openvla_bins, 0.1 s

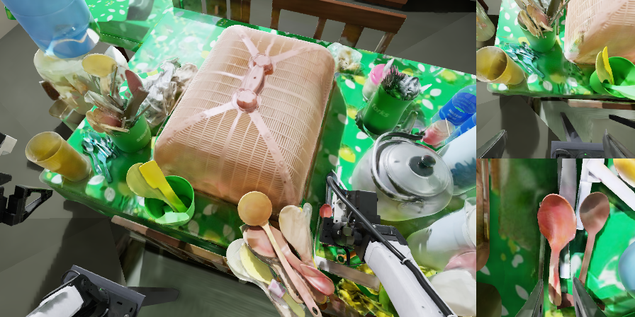R 254 209 728, -7 21 97, 97 23 2, 27. L -406 53 483, 20 -9 98, 94 30 -16, 92. Camera 768, 0 -46 -89

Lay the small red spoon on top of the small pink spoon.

128 124 123 132 129 128 88 128 128 128 128 128 128 255
